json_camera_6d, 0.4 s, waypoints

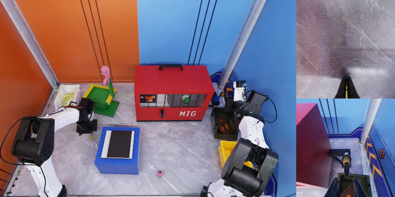R 402 0 860, -2 -37 93, 100 0 2, 27. L -317 184 968, -2 51 86, 100 -5 5, 5. Camera 873, 0 -65 -76
{"right": {"position": [0.402, 0.000, 0.860], "rotation": [0.005, -0.927, -0.374, 1.000, -0.004, 0.022], "gripper": 0.027}, "left": {"position": [-0.317, 0.184, 0.968], "rotation": [-0.070, -0.859, 0.506, 0.997, -0.052, 0.049], "gripper": 0.005}}

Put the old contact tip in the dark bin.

{"right": {"position": [0.403, -0.010, 0.896], "rotation": [-0.004, -0.924, -0.383, 1.000, -0.010, 0.014], "gripper": 0.026}, "left": {"position": [-0.317, 0.184, 0.968], "rotation": [-0.070, -0.860, 0.506, 0.997, -0.052, 0.049], "gripper": 0.000}}
